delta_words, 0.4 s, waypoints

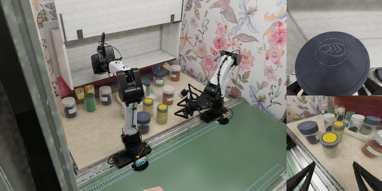R 205 763 1031, -86 42 28, 30 -3 95, 87. L -250 568 1194, -45 41 79, 87 -1 50, 84. Camera 866, 0 54 84, 100 0 0

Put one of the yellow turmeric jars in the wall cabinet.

R left 53 down 25 away 2 tipnear 2 ccw 3 close 1 L left 43 down 22 away 75 tipnear 1 close 18
